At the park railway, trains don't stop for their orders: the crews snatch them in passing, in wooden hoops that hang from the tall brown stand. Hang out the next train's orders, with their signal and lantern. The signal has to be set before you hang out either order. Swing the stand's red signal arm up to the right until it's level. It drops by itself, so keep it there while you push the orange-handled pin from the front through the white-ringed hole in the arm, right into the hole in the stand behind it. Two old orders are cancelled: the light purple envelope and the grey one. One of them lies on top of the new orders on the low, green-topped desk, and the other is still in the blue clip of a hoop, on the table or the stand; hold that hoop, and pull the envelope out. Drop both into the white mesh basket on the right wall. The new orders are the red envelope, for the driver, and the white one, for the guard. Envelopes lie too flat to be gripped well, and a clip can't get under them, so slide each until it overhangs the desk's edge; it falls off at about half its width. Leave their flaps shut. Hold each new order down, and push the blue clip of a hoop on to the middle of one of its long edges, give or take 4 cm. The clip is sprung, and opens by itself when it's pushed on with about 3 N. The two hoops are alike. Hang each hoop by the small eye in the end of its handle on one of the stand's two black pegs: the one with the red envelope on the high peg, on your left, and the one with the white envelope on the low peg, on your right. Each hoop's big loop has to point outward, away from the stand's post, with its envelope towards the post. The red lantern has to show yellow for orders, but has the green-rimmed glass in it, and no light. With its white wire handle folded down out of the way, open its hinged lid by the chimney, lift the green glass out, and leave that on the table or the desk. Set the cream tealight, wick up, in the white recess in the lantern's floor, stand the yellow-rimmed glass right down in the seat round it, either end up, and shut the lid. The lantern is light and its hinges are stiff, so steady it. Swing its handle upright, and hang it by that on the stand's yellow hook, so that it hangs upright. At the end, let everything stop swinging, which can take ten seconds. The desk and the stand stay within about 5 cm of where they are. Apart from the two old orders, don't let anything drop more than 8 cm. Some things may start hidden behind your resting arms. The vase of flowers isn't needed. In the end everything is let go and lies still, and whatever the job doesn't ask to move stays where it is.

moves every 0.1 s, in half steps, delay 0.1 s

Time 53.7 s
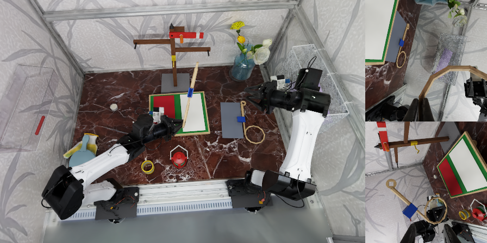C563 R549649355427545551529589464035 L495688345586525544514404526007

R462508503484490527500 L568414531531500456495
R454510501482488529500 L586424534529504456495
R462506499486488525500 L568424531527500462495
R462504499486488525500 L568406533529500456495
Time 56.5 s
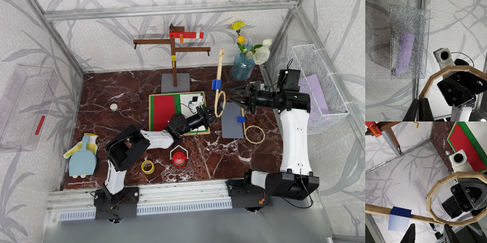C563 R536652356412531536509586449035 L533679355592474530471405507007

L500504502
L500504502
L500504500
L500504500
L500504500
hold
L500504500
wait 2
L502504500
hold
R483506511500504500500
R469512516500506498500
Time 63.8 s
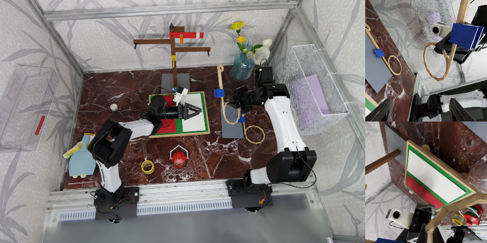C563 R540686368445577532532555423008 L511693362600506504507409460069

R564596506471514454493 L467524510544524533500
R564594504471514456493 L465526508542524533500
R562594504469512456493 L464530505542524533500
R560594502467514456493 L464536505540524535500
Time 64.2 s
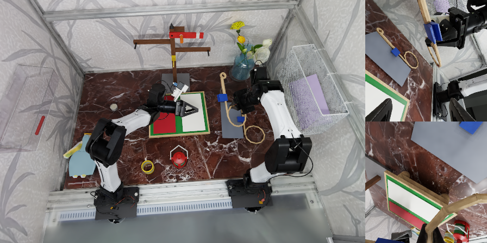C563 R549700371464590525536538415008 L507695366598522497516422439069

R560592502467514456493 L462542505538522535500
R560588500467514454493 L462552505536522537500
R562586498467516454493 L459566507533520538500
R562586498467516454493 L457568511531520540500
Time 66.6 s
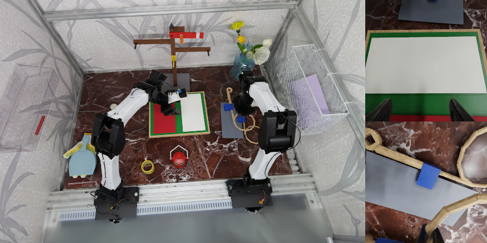C563 R563723373502600501533500406008 L490710376565575507509501400069

L494512502496498504500
L496508502
hold
hold
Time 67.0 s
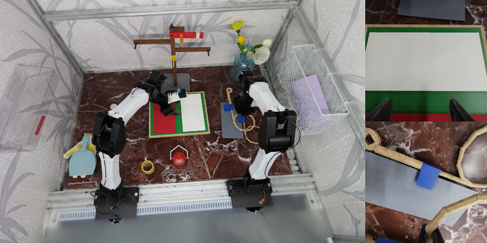C563 R563723373502600501533500406008 L489711376564577506510500400069

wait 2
L500520498498500498500
L500538498
L498554498
L498562498496500496500
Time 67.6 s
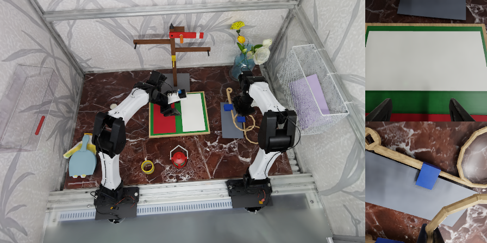C563 R563723373502600501533500406008 L489713376564577506510499400069

L502552500
L504538502502502494500
L508528503502502494500
L508528499502502494500
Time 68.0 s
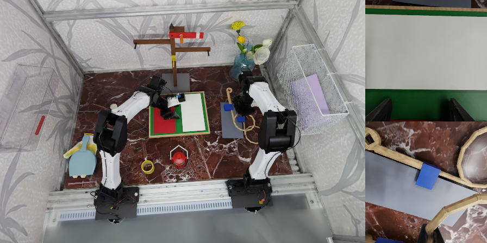C563 R563723373502600501533500406008 L488721376564577505510498401069

L506526494
L503526490
L513532491
L523540492
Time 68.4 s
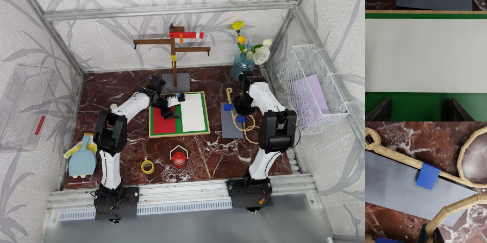C563 R563723373502600501533500406008 L489721377566575506510500400069

L530538494
L534538494
L541538491496500506500
L543538489494500506500
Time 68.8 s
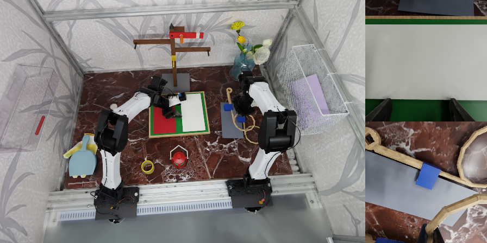C563 R563723373502600501533500406008 L491721378567573507510501401069

L541538487494500506500
L539540489493500508500
L539540489493500508500
L541538487491500507500
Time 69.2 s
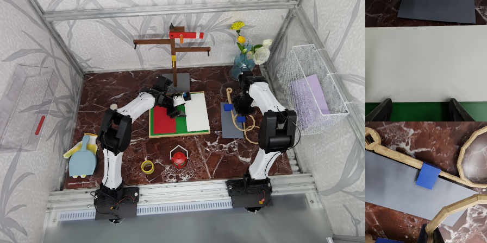C563 R563723373501600501533500406008 L497721379568573508510502401069

L539540487491500507500
L537540485491500507500
L531536484491500507500
L527532484491500507500
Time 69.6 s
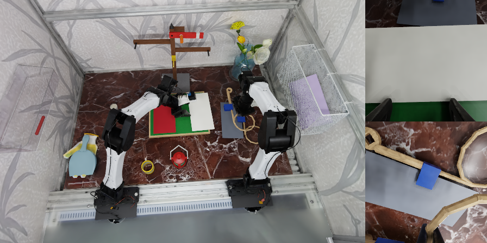C563 R563723373501600501533500406008 L502721380568573508510501400069

L521526483491500507500
L515522483491500507500
L509518483491500507500
L507514482494500506500
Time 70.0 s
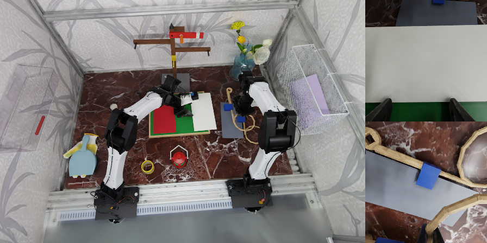C563 R563723373501600501533500406008 L505721380567574507510501400069

L501506484494500506500
L497496484494500504500
L497478484494500504500
L499460486
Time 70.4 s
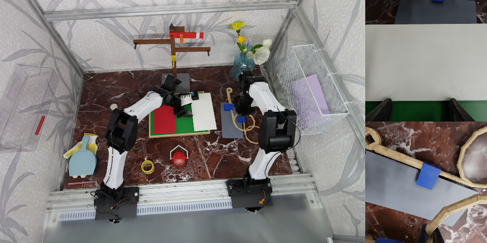C563 R563723373501600501533500406008 L505721379566575506510499400069

L501448490
L503440492
L503454490
L501468488
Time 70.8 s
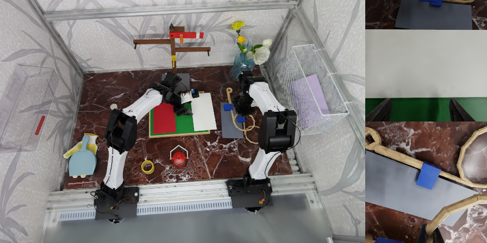C563 R563723373501600501533500406008 L504716379565576505510498401069

L501476488
L503476492
L502474494
L504474494
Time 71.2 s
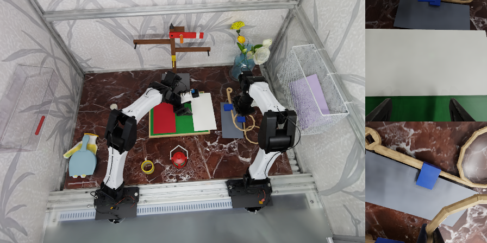C563 R563723373501600501533500406008 L504716378565576504510496401069

L504474496
L504476496
L504486496
L504496496
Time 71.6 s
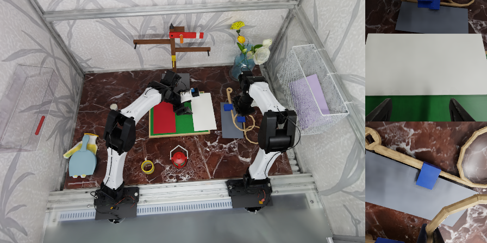C563 R563723373501600501533500406008 L504713378565575505510498400069

L502504498
L500506500
L498506500
L498506500
L500506500
L498506500
L498506500
L500506500
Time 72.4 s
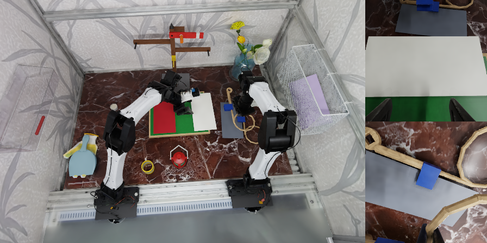C563 R563723373501600501533500406008 L505712378566575505510498400069

L500502502
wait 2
R486508499502498500493 L526508504
R474518500 L550514503
R474516500 L550514503
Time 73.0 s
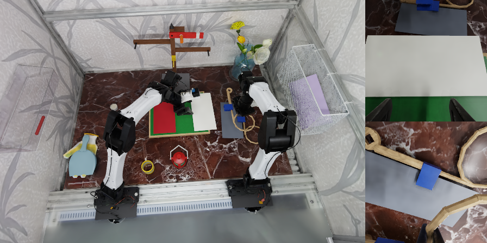C563 R562724373501600501534500406008 L505712377566575505510498401069

R472510504504498500493 L556522506
R474508506504498502493 L547528509
R476508504 L545530513
R480506503 L533526512
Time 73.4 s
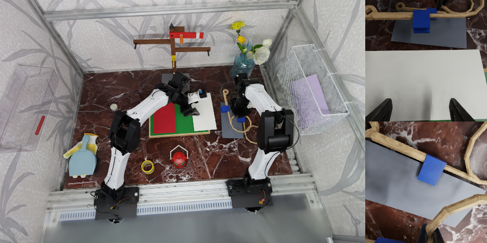C563 R559726372501600501536501407008 L513713377566575505509499400069

R478504502 L524528508
R476502500 L515530509
R474500500 L511532511
R482500499 L510534507
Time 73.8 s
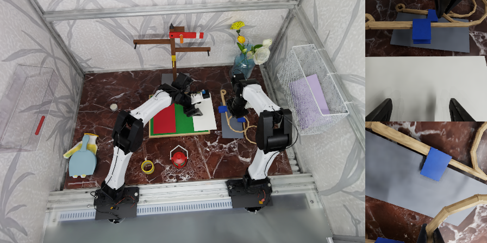C563 R556726372501600502537501407008 L516715377566575506509499400069

R490498501 L508538505
R494498502 L506542500
R494498502 L504548500
R494498502 L504552498496502504500
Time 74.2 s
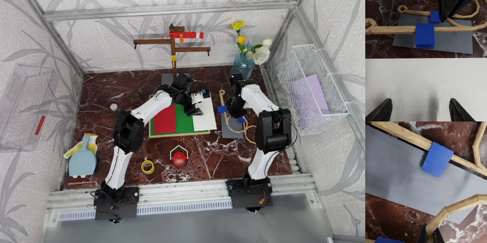C563 R555727372501600502537501407008 L517716378567574507510500400069

R494498502 L504546498496502504500
R496498502 L504540498
R496498502 L504534498
L502532498
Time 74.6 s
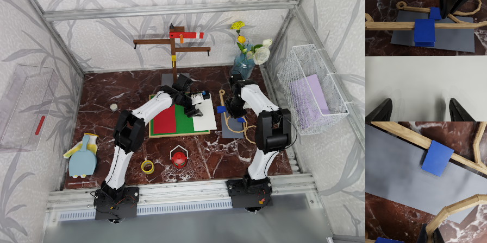C563 R554727372501600502536501407008 L517718378567574506510500400069

L502532498
L502528496
L502516496
L500514496
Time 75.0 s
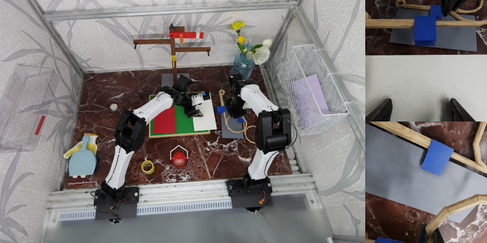C563 R554727372501600502536501407008 L517720379566575506510499400069

L498514496
L498514496
L498514496
L498514496
L498512496
L498512496
L496512496
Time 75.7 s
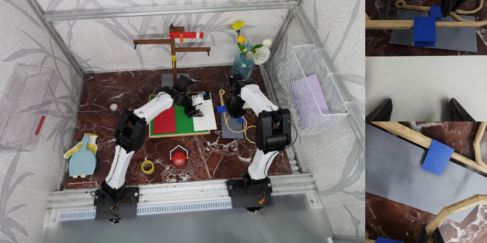C563 R554726372501600502536501407008 L518720379567574506509500400069

L496512494
L496512494
L496510496
L496510496
L496510496
L496510496
L496510498
L496510498
L496510496
L496510496
L496510496
L496508496
L496510496
R496504500 L496508496
R490508499 L498508496
R484508499 L496508496
R482508497 L496508496
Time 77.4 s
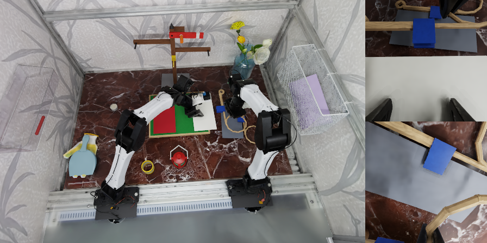C563 R553727373501600502536502407008 L518720379567574506509500400069

R482506497 L496508496
R482506497 L496508496
R478504496 L496508496
R474504496 L496508496
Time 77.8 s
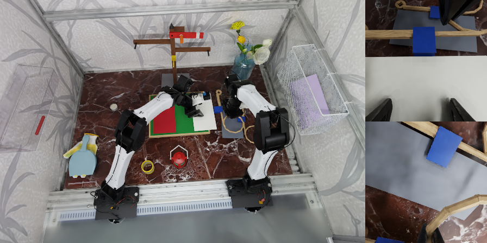C563 R550727372500600502537502407008 L518720379567574506509500400069

R474502496 L496508496
R478500498 L496510496
R484500499 L496508496
R484500501 L496508496
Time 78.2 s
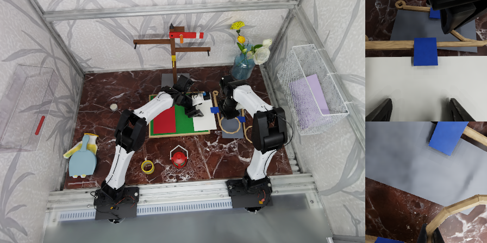C563 R546728372501600502537501407008 L518720379567574506509500400069

R480500501 L496508496
R476500500 L496508496
R480500501 L496508496
R484500499 L496508496
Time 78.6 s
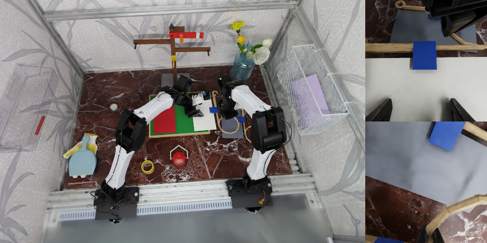C563 R544728372502600502536501407008 L518720379567574506509500400069

R488500499 L496510496
R492500499 L496510496
R492500499 L496508496
R492502499 L496508496
R492502499 L496510496
R494502500 L496510496
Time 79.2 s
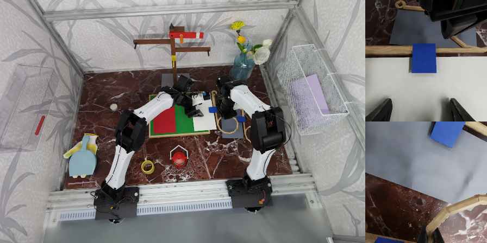C563 R543727372502600502535501406008 L518720379567574506509500400069

R496502500 L496508496
L496510496
L496508496
L496510496
L496510496
L496510496
L494480496
L492450495
L490434495
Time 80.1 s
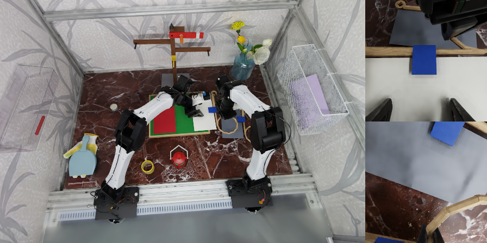C563 R543728371502600502535501406008 L518720379566575506509500400069

L478408494
R504500500 L472384498
R508500501 L470366504507500490500
R508500503 L471346514517496489460
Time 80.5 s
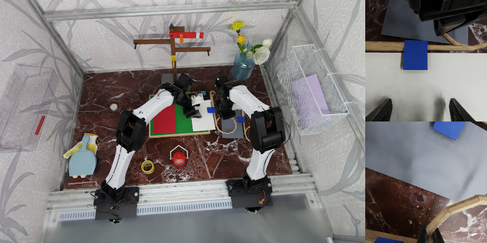C563 R541728371500600502536502407008 L515718376561580499509492401069

R508500501 L477360518519496487460
R508498501 L473344520525492488470
R508500501 L481354521527494486490
R508500501 L488358521527496484494
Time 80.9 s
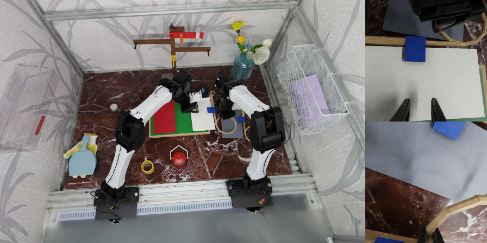C563 R541728371500600502536502407008 L512713375557582498511491401024

R524478502 L492358530539488489500
R540456503 L492358535548482495500
R556440508510500497493 L493354540556474500500
R544446505510500499493 L499360536551480494500
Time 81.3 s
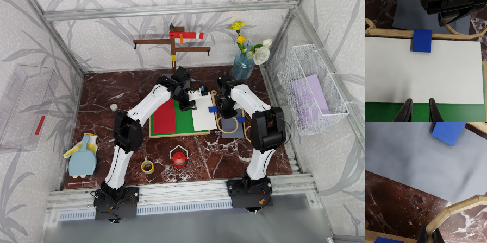C563 R544726372500600502536501407008 L509709377552585507515499401021

R542440503518498499493 L501362536553478494500
R543438509530496498493 L497366544554474498500
R551434518542496499493 L493362548558468500500
R541450515536498499493 L499362542551474494500
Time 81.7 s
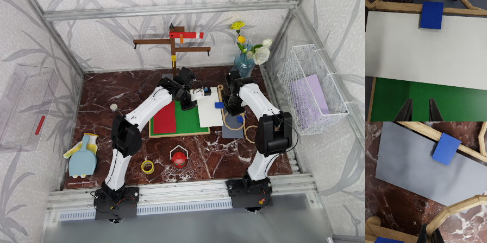C563 R550720374501600508535508407008 L509705378544587521520514403021

R542450527540498499493 L497354544553474492500
R524468526530496498493 L495362540545480485500
R532462528538496499493 L493352544551476488500
R520466523532498500493 L499354536545482483500
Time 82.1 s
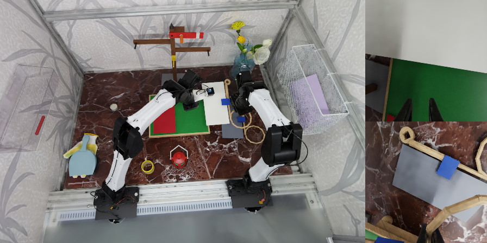C563 R558714376501597525536523410008 L509703381531588537526530408021

R517468519524500500493 L502360528540486479500
R522456530534498500493 L502354532543482481500
R516466523528498500493 L500356532542484479500
R511468519524498502493 L502358528538486477500
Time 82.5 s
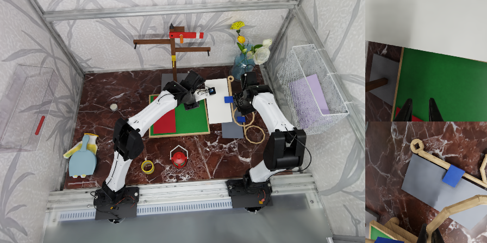C563 R561711378502594535536532412008 L508702382524586546528539412021

R503472516518498501493 L504360524534490472500
R516464523530498502493 L502350530542484479500
R517466521528498502493 L504352528540486477500
R513466517524498502493 L506352526538488475500
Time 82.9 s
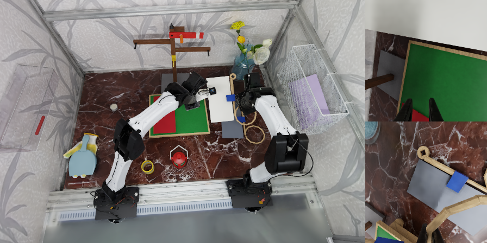C563 R564710379502591541536537415008 L508700383519584551529545416021

R512452529536498503493 L502352528544484479500
R508462527532496502493 L500356530542484479500
R503464520526496504493 L502358528538488475500
R512452531536496503493 L502350532544484479500
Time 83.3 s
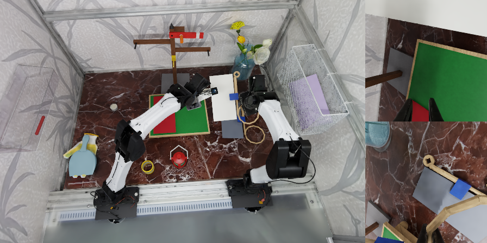C563 R566708380502587549537545418008 L508698384513581557529552420021

R506458528532496504493 L500354532542484477500
R504462522528498504493 L504358528538486475500
R504450532538496503493 L505378520530490474500
R507444539550496503493 L503382520526492472500
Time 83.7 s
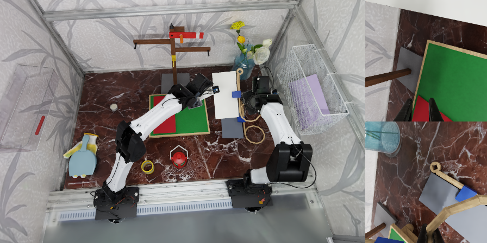C563 R569705382502583556536551422008 L508694385509576564530559425021

R507436545562496502493 L503384520526494472500
R504424554570496503493 L503386520524494472500
R496416564574496501493 L503394516522494473500
R491412568576494501493 L499408510520496477500
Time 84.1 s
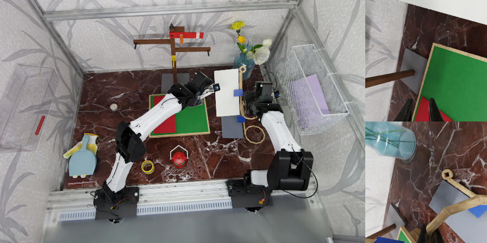C563 R570704385502571570536565433008 L509690386511573567534561428021

R483408569578494501493 L498436504513498485500
R475402568580496502493 L498472502506500494500
R459398571582496502493 L500508502
R443398572582496504493 L500526504496500506500
